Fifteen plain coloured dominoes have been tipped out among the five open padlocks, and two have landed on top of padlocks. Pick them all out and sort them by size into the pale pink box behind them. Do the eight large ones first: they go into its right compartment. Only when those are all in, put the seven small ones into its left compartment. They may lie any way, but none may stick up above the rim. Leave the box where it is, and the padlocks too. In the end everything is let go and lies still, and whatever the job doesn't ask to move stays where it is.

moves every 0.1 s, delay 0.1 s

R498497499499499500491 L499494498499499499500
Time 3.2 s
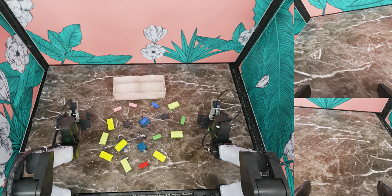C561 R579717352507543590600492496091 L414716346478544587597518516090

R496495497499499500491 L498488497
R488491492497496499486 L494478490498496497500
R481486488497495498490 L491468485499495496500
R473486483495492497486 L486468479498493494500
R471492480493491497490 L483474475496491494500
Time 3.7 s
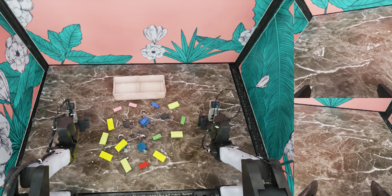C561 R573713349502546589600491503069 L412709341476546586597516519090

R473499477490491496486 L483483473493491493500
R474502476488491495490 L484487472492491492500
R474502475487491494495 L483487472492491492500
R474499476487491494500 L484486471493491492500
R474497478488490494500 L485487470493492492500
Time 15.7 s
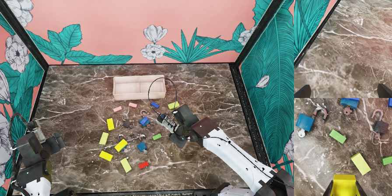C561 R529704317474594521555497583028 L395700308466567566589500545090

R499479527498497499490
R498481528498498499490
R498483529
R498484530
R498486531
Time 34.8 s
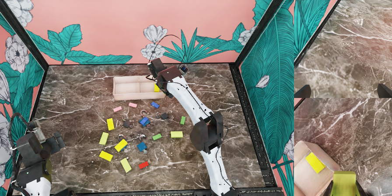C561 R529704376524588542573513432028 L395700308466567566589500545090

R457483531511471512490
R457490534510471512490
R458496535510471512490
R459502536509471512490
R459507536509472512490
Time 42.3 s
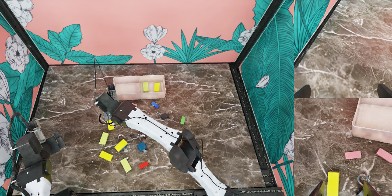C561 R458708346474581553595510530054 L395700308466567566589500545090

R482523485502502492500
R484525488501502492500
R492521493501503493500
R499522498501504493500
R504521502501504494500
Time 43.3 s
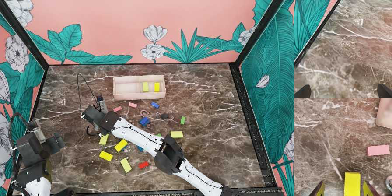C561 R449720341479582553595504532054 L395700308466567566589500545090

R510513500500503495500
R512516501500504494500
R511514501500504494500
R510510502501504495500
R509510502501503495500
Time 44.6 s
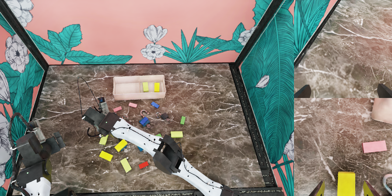C561 R452724342485583554596499529054 L395700308466567566589500545090

R501502499
hold
hold
R498495501
R497494501
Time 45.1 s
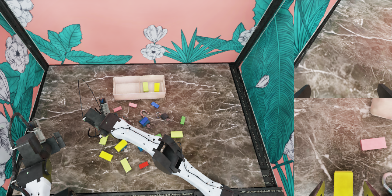C561 R453726341487584553596497529054 L395700308466567566589500545090

R497494501
R498494501
R498494501
R499495500
R499495500
R500499500
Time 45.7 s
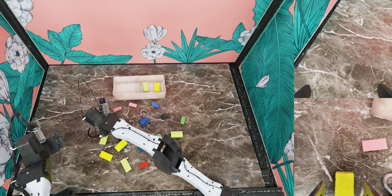C561 R453726341486583554596498529054 L395700308466567566589500545090

R500502501
R501504501
R499498501
R498498500
R497496501
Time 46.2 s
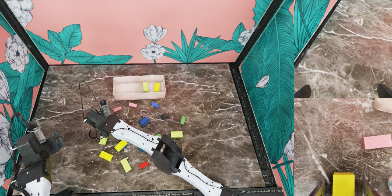C561 R453731341487584553596497529054 L395700308466567566589500545090

R497497501
R498497501
R499497500
R499497500
R500497499
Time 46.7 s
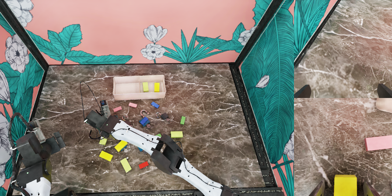C561 R453731341485583554596498529054 L395700308466567566589500545090

R500496499
R500497499
R500497499
R500497499
R500497499
R500497499
R500497499
R500497499
R500498499
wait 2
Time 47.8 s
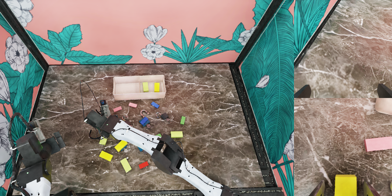C561 R452730342485583554596499529054 L395700308466567566589500545090

R501502499
R501502499
hold
hold
R499499500500500500462
R500499500500500500462
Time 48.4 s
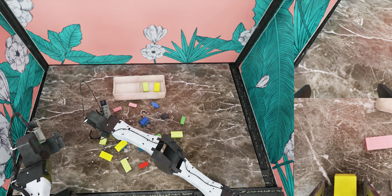C561 R453731341485583554596498529036 L395700308466567566589500545090

R499498500500500500481
R499499501500500500489
R499498501500500500489
R499498501500500500489
R498499501
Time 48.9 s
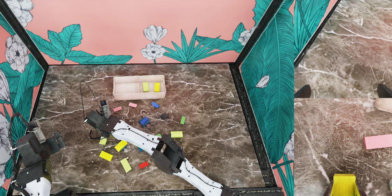C561 R453730341486583553596498529028 L395700308466567566589500545090

R498501501
R499504500
R500506500
R501508500
R501507500
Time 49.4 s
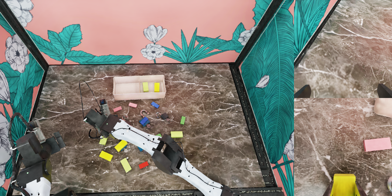C561 R452728341485583554596499529028 L395700308466567566589500545090

R501507500
R501507499
R501507499
R501507500
R501507500
R501507500
R500505499
R500503500
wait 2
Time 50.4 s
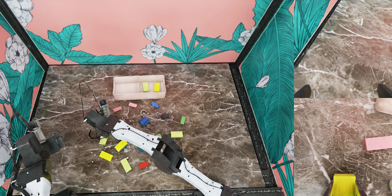C561 R453730341485583553596498529028 L395700308466567566589500545090

hold
R500487499501500502490
R500473499502500503490
R503461497502500504490
R505446496503501505490
R517437503503501505490
R527433511503502505490
R532440516503502504490
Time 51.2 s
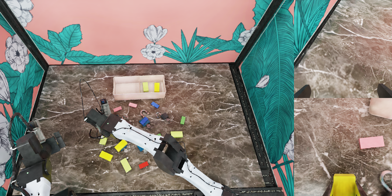C561 R455724341485583554596499529028 L395700308466567566589500545090

R534450521502502503490
R532460520501502503490
R529465518
R527465517501501503490
R527463518502501504490
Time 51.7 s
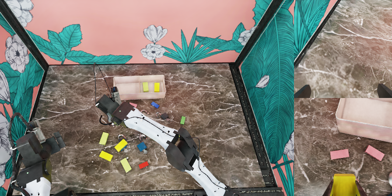C561 R468713351487583554597500525028 L395700308466567566589500545090

R527461519503501505490
R527462520503501505490
R525459523504502506490
R523459525505502507490
R521456526506502507490
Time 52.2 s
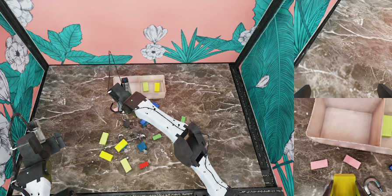C561 R479709361488583554598500521028 L395700308466567566589500545090

R519450528507502509490
R519453529507502509490
R520459529506502507490
R522473527504502505490
R522483527502502504490
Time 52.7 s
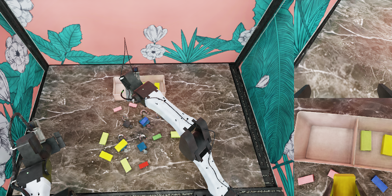C561 R488704372487581557599504516028 L395700308466567566589500545090

R522492526501502503490
R522496527500502503490
R522499526
R522499526500501502490
R521500525500501502490
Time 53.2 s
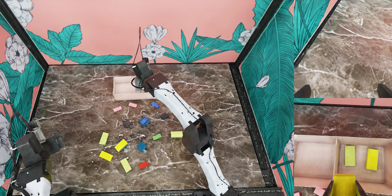C561 R498703385488580558599507511028 L395700308466567566589500545090

R520502525501502502490
R517508524501501503490
R516513523500501503490
R510519519500501502490
R505520516
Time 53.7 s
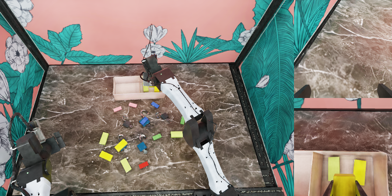C561 R507711394490582557600507506028 L395700308466567566589500545090

R502518511501500502490
R500509509502500502490
R497508508502500502490
R496510506
R497511505
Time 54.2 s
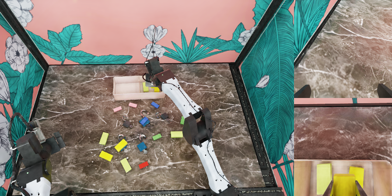C561 R509718397491582556600507505028 L395700308466567566589500545090

R498511504
R498510504
R497507505501500502490
R497506505
R495503503
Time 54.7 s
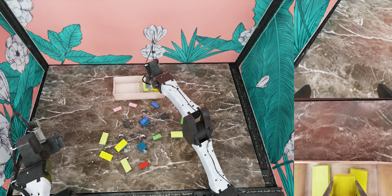C561 R509724397491583555600507505028 L395700308466567566589500545090

R492497502502499502490
R492492503503499503490
R495492504502499503490
R496493503502499502490
R496493503
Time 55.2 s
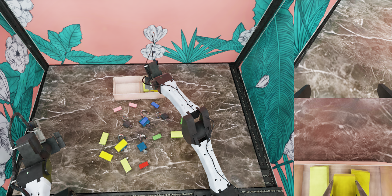C561 R508725397491583555600507506028 L395700308466567566589500545090

R497493503
R497493503
R497493503
R497493503
R497493503
R498494502
R499496501
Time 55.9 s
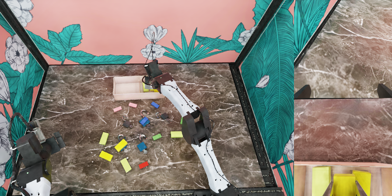C561 R508724398490582556599508506028 L395700308466567566589500545090

hold
hold
hold
R500500499500500500514
R500500499500500500512
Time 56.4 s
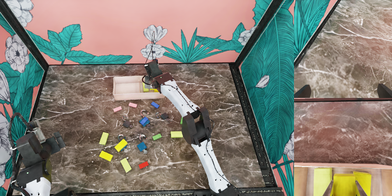C561 R507723398489582556599509506030 L395700308466567566589500545090

R500500499500500500508
hold
hold
hold
R499485498501500501500
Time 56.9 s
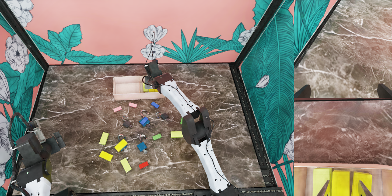C561 R507724398489582556599508506039 L395700308466567566589500545090

R498471497503500502500
R497457493504500502500
R496443488505500503500
R495434481504502504500
R494434476502505505500
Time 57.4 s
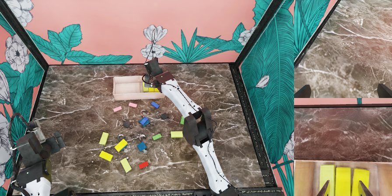C561 R507716396488580558599510507039 L395700308466567566589500545090

R495454469497507503500
R497473464493509502500
R498486461490510500500
R499490460490512500500
R499491460490513500500
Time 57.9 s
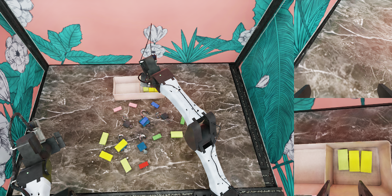C561 R502703385487582555599515502039 L395700308466567566589500545090

R499488460491513500500
R498485462492514501500
R497482463493514502500
R496481464494514503500
R495478466495515503500
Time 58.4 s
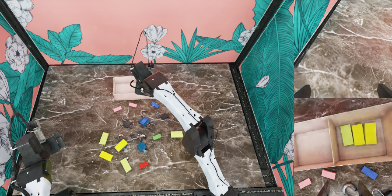C561 R497703370491589545598516488039 L395700308466567566589500545090

R495482466494515503500
R495488465493515502500
R496498464490515500508
R496502463489515499508
R495506464489515499509
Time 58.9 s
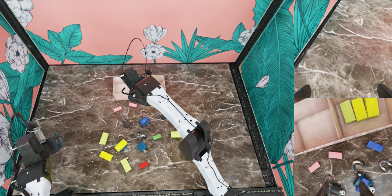C561 R491698357492592539595519474046 L395700308466567566589500545090

R495520462486515497505
R495526460484514497506
R493524460485514498500
R493519460485514498500
R493518460486514498500
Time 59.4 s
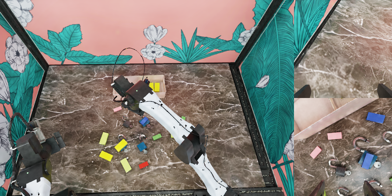C561 R486701344495596529589517459054 L395700308466567566589500545090

R493520460486514497500
R495522459485513497500
R497526458485513495500
R499530457484513494500
R498528457485512494500
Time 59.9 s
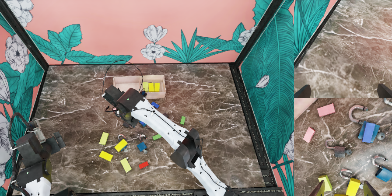C561 R480705331496598517583513446054 L395700308466567566589500545090

R496523459486512495500
R495520461488512496500
R495520462488511495500
R500518472490509495500
R499517477492508495500
